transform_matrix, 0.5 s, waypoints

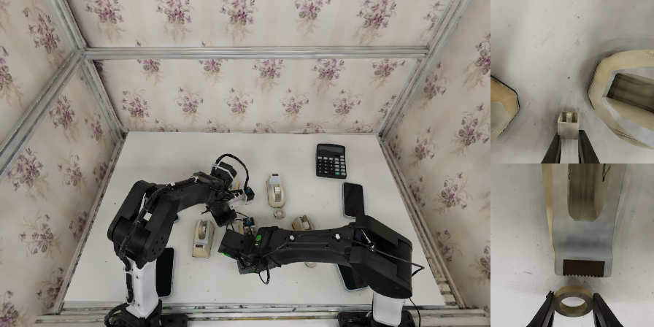R 175 23 34, 30 4 -95, 17 -98 1, 36. L 321 98 22, 8 -25 -96, -90 -44 3, 17. Camera -135 59 870, 64 -2 -77, -1 -100 1
right matrix: 0.939 0.174 0.297 0.175 0.168 -0.985 0.044 0.023 0.300 0.009 -0.954 0.034; gripper: 0.036
left matrix: 0.429 -0.900 0.084 0.321 -0.865 -0.436 -0.249 0.098 0.261 0.034 -0.965 0.022; gripper: 0.017

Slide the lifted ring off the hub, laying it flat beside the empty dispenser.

right matrix: 0.939 0.175 0.296 0.174 0.170 -0.985 0.042 0.022 0.299 0.011 -0.954 0.032; gripper: 0.026
left matrix: 0.443 -0.892 0.088 0.322 -0.866 -0.451 -0.216 0.109 0.232 0.020 -0.972 0.016; gripper: 0.006
